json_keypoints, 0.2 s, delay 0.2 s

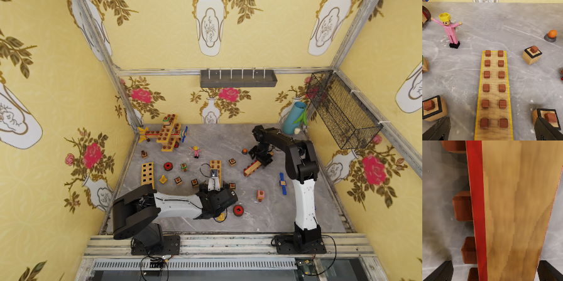R 420 -207 18, 0 -1 -100, -77 -63 1, 76. L 244 53 113, 86 -3 -50, -3 -100 1, 79. Camera -141 58 882, 65 1 -76, 0 -100 -2
{"right": {"points": [420.2, -205.7, 138.1, 457.3, -176.3, 17.8, 383.0, -237.0, 18.4]}, "left": {"points": [139.8, 57.0, 172.9, 242.1, 3.6, 113.3, 245.2, 103.0, 112.4]}}

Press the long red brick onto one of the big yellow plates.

{"right": {"points": [419.6, -206.4, 138.9, 438.5, -190.6, 19.0, 401.4, -220.9, 18.8]}, "left": {"points": [139.9, 57.1, 173.0, 242.2, 3.9, 113.3, 245.2, 102.8, 112.5]}}
